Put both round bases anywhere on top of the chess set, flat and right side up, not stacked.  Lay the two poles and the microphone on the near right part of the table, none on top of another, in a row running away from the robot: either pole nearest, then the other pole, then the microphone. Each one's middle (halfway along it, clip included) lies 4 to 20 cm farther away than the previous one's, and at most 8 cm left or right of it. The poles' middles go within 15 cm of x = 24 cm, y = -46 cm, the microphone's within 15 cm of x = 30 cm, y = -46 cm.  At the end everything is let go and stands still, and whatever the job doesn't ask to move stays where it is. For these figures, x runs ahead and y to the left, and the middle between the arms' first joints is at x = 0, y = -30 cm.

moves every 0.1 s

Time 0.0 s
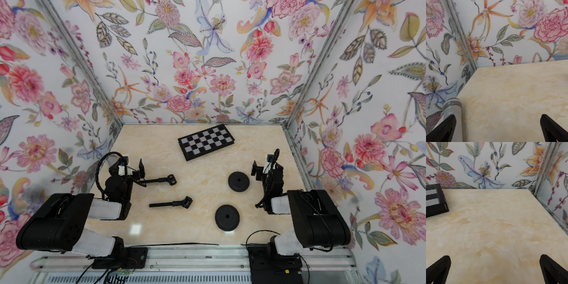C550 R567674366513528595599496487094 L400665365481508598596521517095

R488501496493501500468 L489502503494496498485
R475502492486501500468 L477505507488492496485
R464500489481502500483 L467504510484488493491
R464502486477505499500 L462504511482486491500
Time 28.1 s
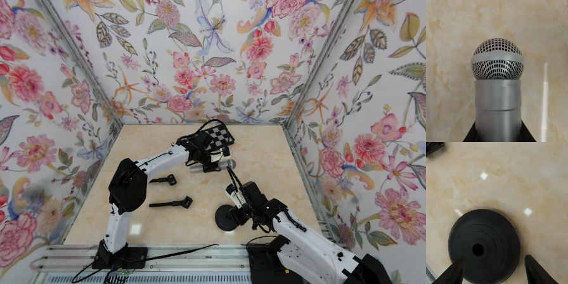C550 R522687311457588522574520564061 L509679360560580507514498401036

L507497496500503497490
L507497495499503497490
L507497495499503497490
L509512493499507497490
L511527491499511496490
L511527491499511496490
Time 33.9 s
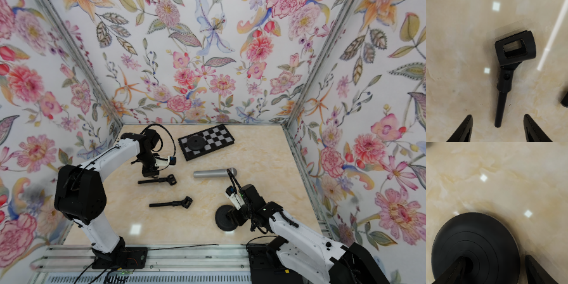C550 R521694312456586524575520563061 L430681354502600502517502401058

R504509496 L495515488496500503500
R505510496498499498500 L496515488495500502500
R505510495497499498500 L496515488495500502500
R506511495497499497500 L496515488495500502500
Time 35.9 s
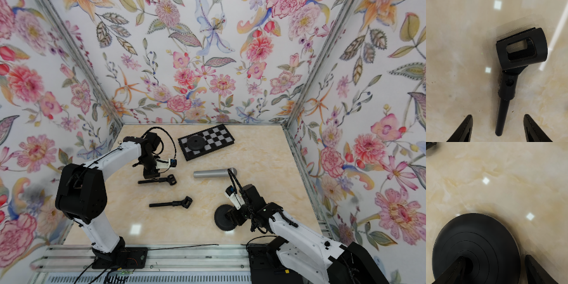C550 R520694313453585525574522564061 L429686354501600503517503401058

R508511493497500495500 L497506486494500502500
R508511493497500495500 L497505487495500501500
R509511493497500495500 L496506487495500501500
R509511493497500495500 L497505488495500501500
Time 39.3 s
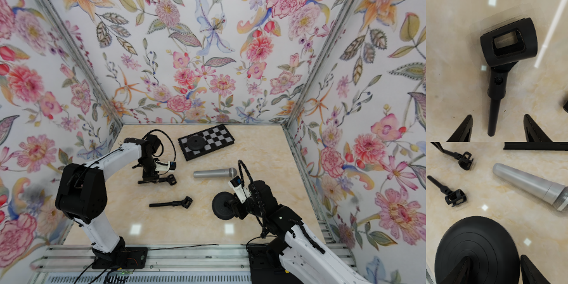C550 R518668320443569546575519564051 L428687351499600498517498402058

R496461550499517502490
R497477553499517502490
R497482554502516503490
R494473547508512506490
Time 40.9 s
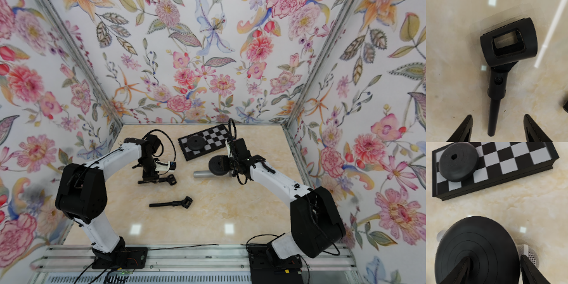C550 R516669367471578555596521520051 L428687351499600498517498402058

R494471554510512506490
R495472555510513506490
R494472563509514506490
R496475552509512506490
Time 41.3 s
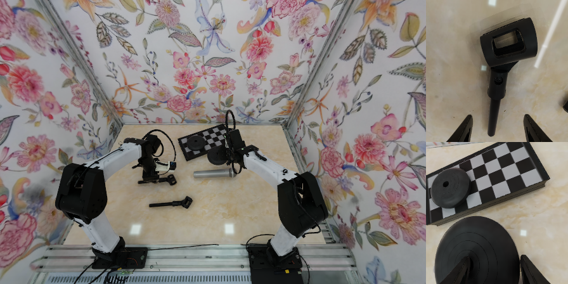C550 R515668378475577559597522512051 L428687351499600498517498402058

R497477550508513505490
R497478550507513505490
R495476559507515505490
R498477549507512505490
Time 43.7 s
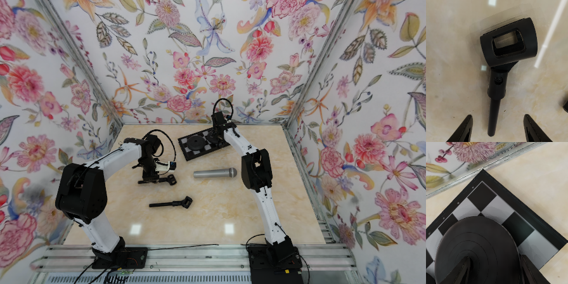C550 R514682419502581559591522466051 L428687351499600498517498402058

R499486514507503501490
R498485514508503502490
R498484514508503502490
R498484514508503502490
R498484514508503501490
R498484514508502501490
R498484514508502501490
R498484514508502502490
R498484514508502502490
R498484514508502501490
R497484514508502501490
R498484514508502502490
R498484514508502502490
R498484514508502501490
R497484514508502502490
R498484514508502502490
R498484514508502501490
R497484514508502501490
R497484514508502502490
R498485514508502502490
R498484514508502501490
R497484514508502501490
R497484514508502501490
R498484514508502502490
R498484514508502502490
R498488516509502502490 L502504502500506500500
R497492517510503502490 L505509504500511500500
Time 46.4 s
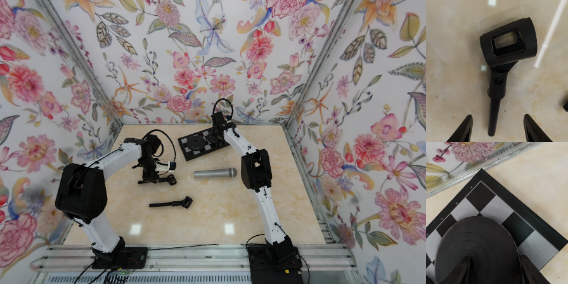C550 R514683419503581559591522465051 L428687351499600498516498401058

R496496519511503502490 L505518505500510500500
R497500519511503502490 L505527505500508500500
R498502518510503502490 L504532504499505500500
R498505517509503501490 L503533504499503500500
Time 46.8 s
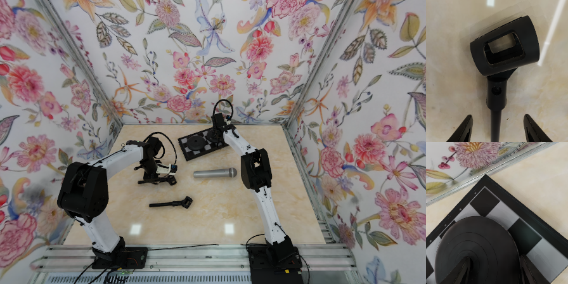C550 R513684422502578563590526466051 L429692351499600498510498401058

R499504514507503500490 L503526505
R500504512506503500490 L504521505
R500503511505502500514 L504517505
R500502510505502500511 L503517504
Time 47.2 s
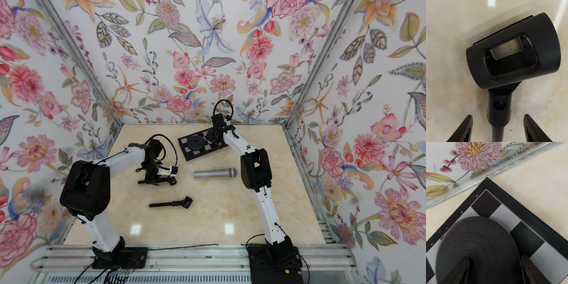C550 R513684423502576565590527466058 L429696352500600500510500400058

R500500510505502500508 L503517502498502500460
R500500508504502499500 L502517501498502500460
R503486506503502499500 L502515500498502500460
R505471505503502499500 L502515500498502500475
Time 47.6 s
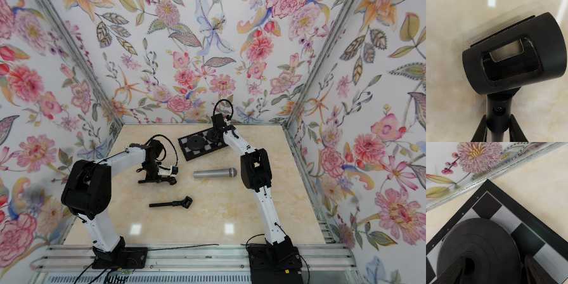C550 R513683423502576565590527466062 L429697352500600500510500400025

R504468505504502500500 L502515500498502500476
R514466498504503500533 L502515500498502500476
R526470489503504500533 L502515500
R536465483504505500518 L502515500
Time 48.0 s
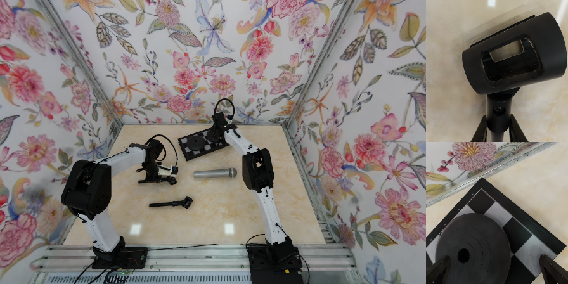C550 R517681419504579562590524464094 L429697352500600500510500400025

R541459485507506501500 L502504499
R540458490510505502500 L502493499498502500490
R537464490510505502500 L502482500
R524472497510503502500 L502481500
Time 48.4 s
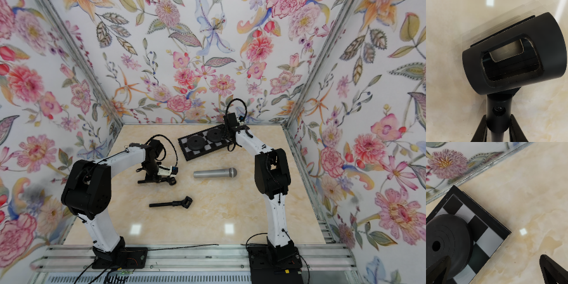C550 R531676411508579561587524458094 L429695351499600498509498400025

R523475496509502501500 L503469502
R526476494509502501500 L503459502
R533475488508503501500 L503448502
R527472496509502501500 L503454501
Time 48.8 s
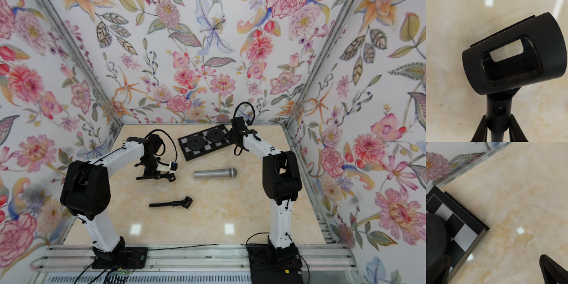C550 R540676404511579560586523454094 L429687353499600498509498400025

R526470497510502501500 L510457496
R526473495509502501500 L518460491499502500490
R531477487507502501500 L525458491
R525477494508502501500 L520465494
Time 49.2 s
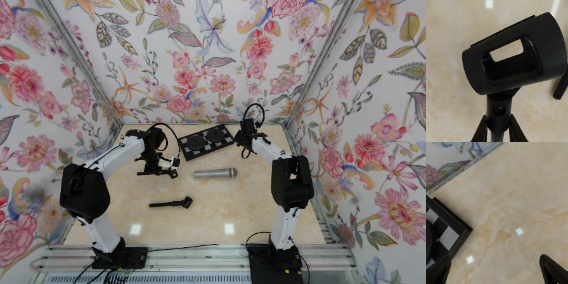C550 R550674398513578561584524451094 L435676352499600499505499400025

R527475495508502501500 L524476492
R527476493508502501500 L530485488499499500490
R532478488507502500500 L539487488
R526479493508501500500 L532490493
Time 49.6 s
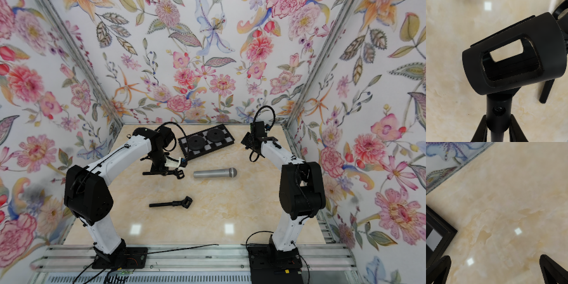C550 R560672392515578561581525447094 L445672348499600499502499400025

R527478494508501500500 L532493495
R527479492508501500500 L533497496499497500490
R532480488507501500500 L540498495499497500490
R527479493507501499500 L534499495
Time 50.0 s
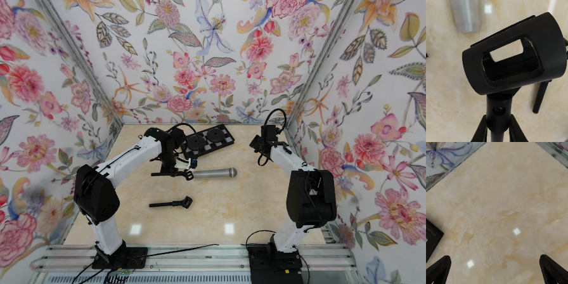C550 R570671386517578560579526444094 L456671346499600499501499400025

R526478494508500499500 L533498494
R527480492507500499500 L534497495500497500490
R532482487506500499500 L541497496500497500490
R527481493506500499500 L534498496
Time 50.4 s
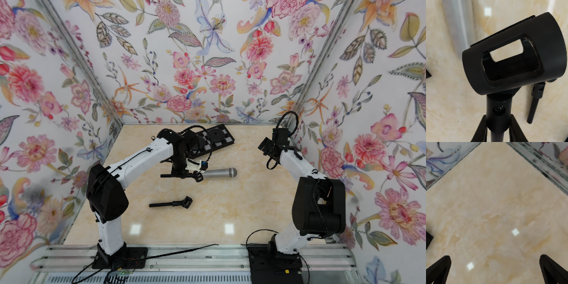C550 R580669380519577560577526442094 L468671344499600499501499400025

R514482500507498499500 L533499494
R501485506506496499500 L533499493500497500490
R497487507506496499500 L540498494501497499490
R498486508506497499500 L532499495
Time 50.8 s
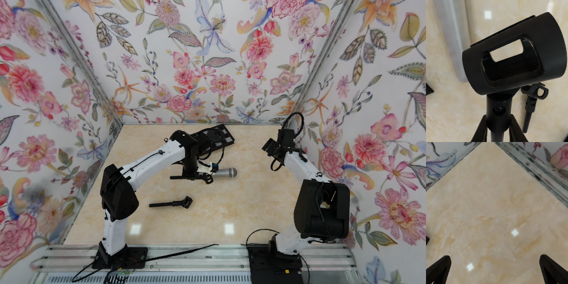C550 R582669379519577561577526442094 L479671342499600500501500400025

R499485508506498498500 L534499494501498498490
R499485509506498498500 L535499494502498497490
R500484509506498498500 L542498495503498496490
R499484509506498499500 L534499496502498496490
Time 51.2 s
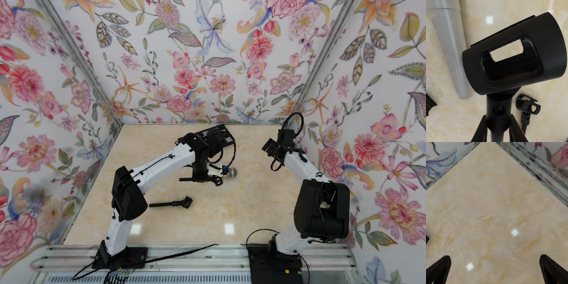C550 R582669379519577561577526442094 L490671339502600502500502400025

R499484509506499499500 L536500495502498496490
R500484509506499499500 L537501495502498496490
R500484509506499499500 L544501496502498496490
R499484509506499499500 L535501496501498497490
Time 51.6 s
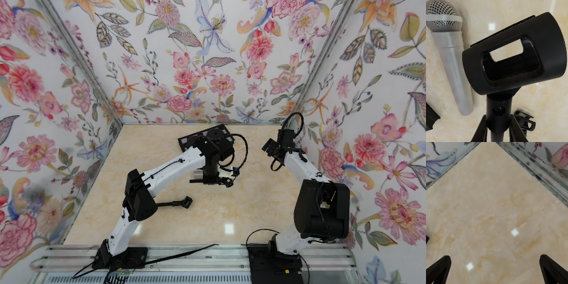C550 R582669379519577561577526442094 L502671338506600505499505400025

R499484509506499499500 L528514494
R500484509506499499500 L520526495499498501490
R499484509506499499500 L521533497
R499484509506499499500 L517540500498498502490
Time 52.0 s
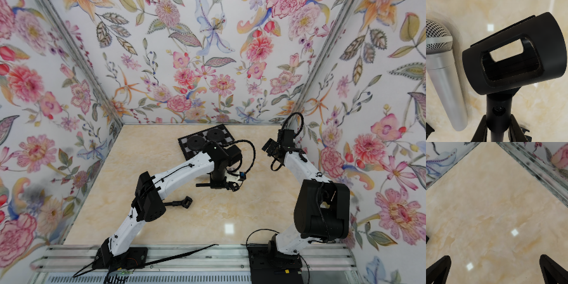C550 R582669379519577561577526442094 L507678335505600503500503400025

R499484509506499499500 L513539501498499502490
R499485509506499499500 L508534501
R499485509506498499500 L505528502499499501490
R499485509506499499500 L506518503
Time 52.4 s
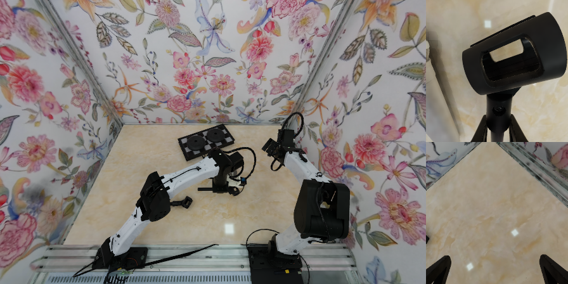C550 R582669379519577561577526442094 L508687335501600501499501400025

R499485509506499499500 L507515504500499500490
R500485508506499499500 L506515503499499501490
R499485508506499499500 L505515502
R499485508506499499500 L505514502499499501490
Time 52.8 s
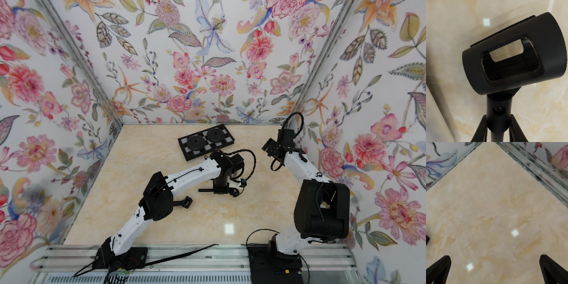C550 R582669379519577561577527443094 L509692335499600500499500400025

R499486508506499499500 L505511502
R499486508505499499500 L505510502499499501490
R499486507505499499500 L505511503
R499487507505499499500 L505509502
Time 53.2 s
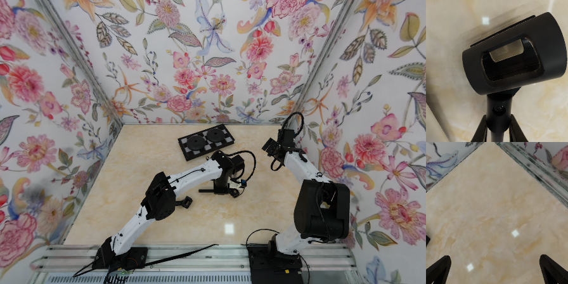C550 R582669379519577561577527443094 L509694335498600499499499400025

R499487507505499499500 L503506501
R499487507505499499500 L504502501
R499486507505499499500 L504502501
R499487507505499499500 L504502501
R499487507505499499500 L504502501
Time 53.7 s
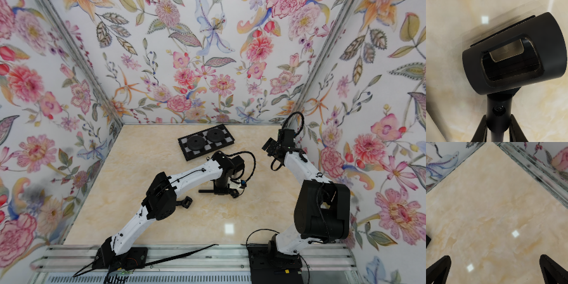C550 R582668379519576562578527443094 L509695335498600499499499400025

R499488507504499499500 L504502501
R499489506504499499500 L504502501
R499489506504499499500 L504502501
R499489506504499499500 L504502501
R499489506504499499500 L504502501
R499489506504499499500 L504502501
R499490506504499499500 L504502501
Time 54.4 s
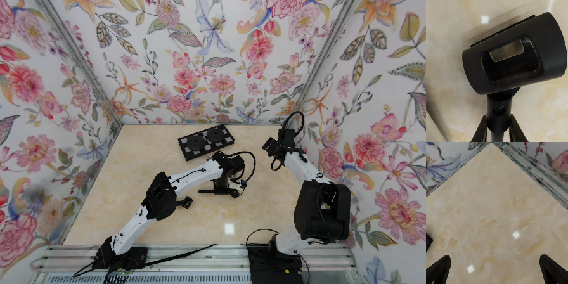C550 R582667380519575563578527443094 L509695335498600499499499400025

R499492505503499499500 L504502501
R500495504 L504502501
R500496503 L503502501
R500497502 L503501501
R500497502 L503501501
R500497502 L504501501
R500497502 L503501501
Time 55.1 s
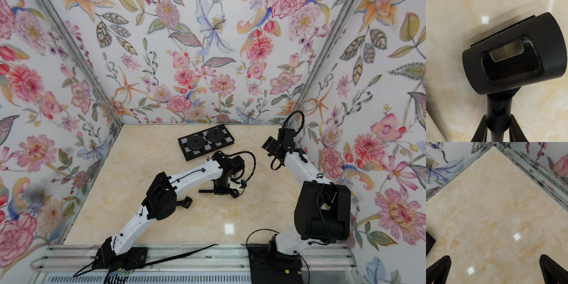C550 R582666380519574564578528444094 L509695335498600499500499400025

R500497502 L503501501
R500497502 L503501501
R500497502 L503501501
R501497502 L503501501
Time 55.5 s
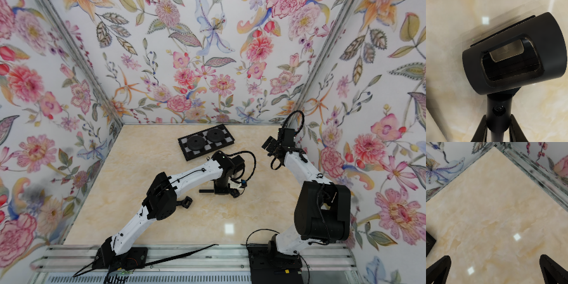C550 R582666381519574565578528445094 L509695335498600499500499400025

R501498501 L502502500
L501502500
L501502500
L501502500
L502506500
L502510500
L502514500
L502517499
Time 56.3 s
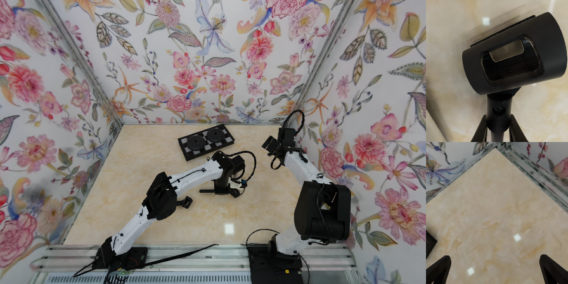C550 R582665381519574565579528445094 L510696336499600499500499400025

L501517499
L502515499
L501513499499500501524
L500512498499500502524
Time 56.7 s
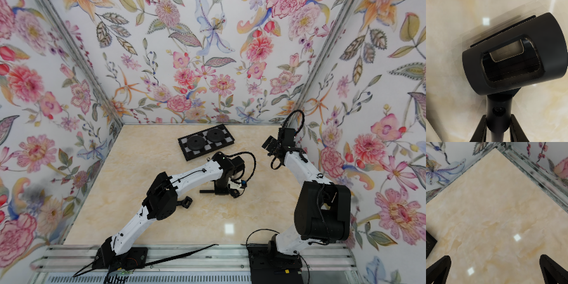C550 R582665381519574565579528445094 L510697336499600500500500400036

L500511498499500502521
L499508498
L500490498500500500500
L500472498501500497500
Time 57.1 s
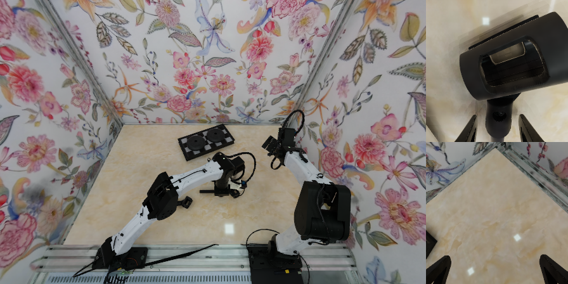C550 R582665381519574565579528445094 L510697336498600499500499400047

L497451498503499496511
L495431498504499494511
L484429496504498494506
L472436493503498495500
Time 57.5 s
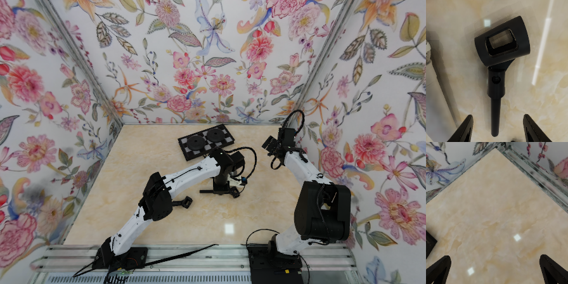C550 R582665381519574565579528445094 L508684334501600501500501400057

L462453489501498499500
L455474490499497502500
L454489493498497503500
L452495493497498503500
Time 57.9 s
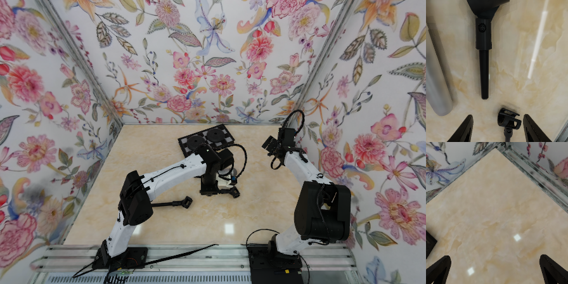C550 R582665381519574565579528445094 L494677329497600498503498400057

L470492498
L473489498502499497500
L471489496503500496500
L461490492502499497500
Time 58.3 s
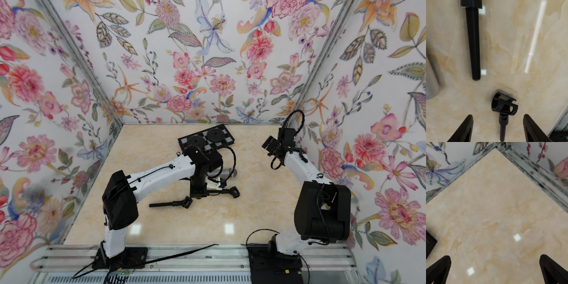C550 R582665381519574565579528445094 L482677326494600496505496400057

L473489498503499496500
L474490500503499496500
L471493498503500496500
L460495494502500497500
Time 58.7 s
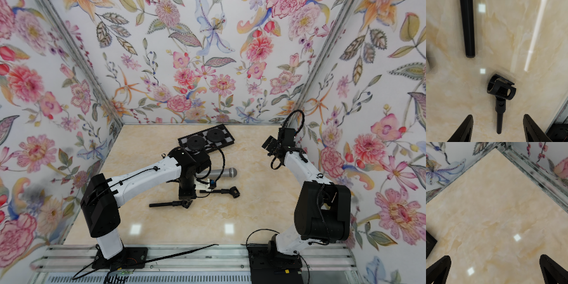C550 R582665381519574565579528445094 L472676324495600496507496400057

L470493497502500497500
L472492498503500496500
L471495496503501497500
L461499492
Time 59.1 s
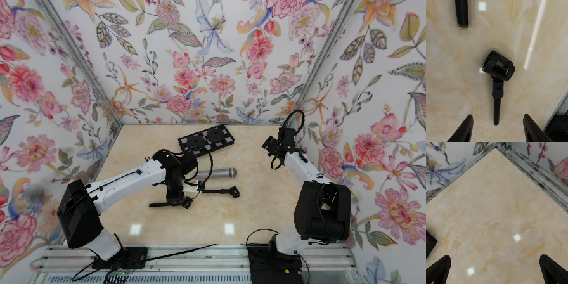C550 R582665381519574565579528445094 L463675322496600497508497400057

L471496495502500498500
L483505500503500497500
L492514502502501498500
L493521501
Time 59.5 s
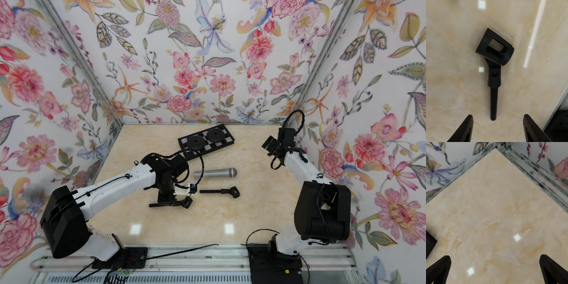C550 R582665381519573565579528445094 L454678320496600496508497400057

L496517503502500498500
L499513505503500497500
L500510506503500497500
L501508505503500497500
